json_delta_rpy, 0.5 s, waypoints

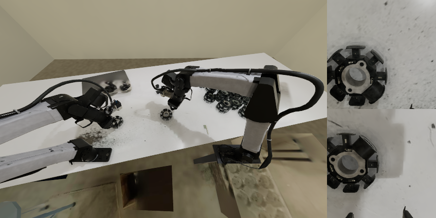R 272 -60 91, 9 11 -99, 83 -56 1, 43. L 166 303 82, 18 -14 -97, -61 -79 0, 46. Camera -61 1 573, 54 1 -84, 0 -100 -1

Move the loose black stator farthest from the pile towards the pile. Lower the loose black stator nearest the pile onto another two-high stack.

{"right": {"position": {"x": -1.7, "y": 20.5, "z": -13.5}, "rotation": {"roll": 1.0, "pitch": 0.0, "yaw": 0.7}}, "left": {"grip": 0.52}}
